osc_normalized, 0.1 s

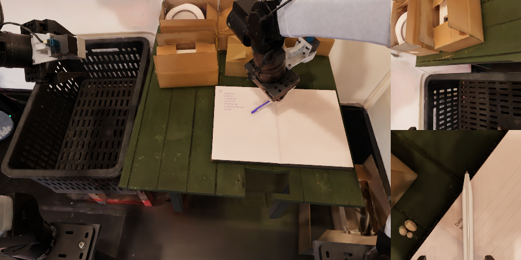R 363 -142 42, 22 -25 -94, -80 -60 -3, 46. L 327 271 164, 55 -54 -63, -77 -5 -63, 64. Camera -65 -11 550, 52 7 -85, 8 -100 -4

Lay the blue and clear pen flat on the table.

[0.003, 0.004, 0.003, 0.004, -0.008, 0.000, 0.05, 0.000, 0.000, 0.000, 0.000, 0.000, 0.000, -0.35]
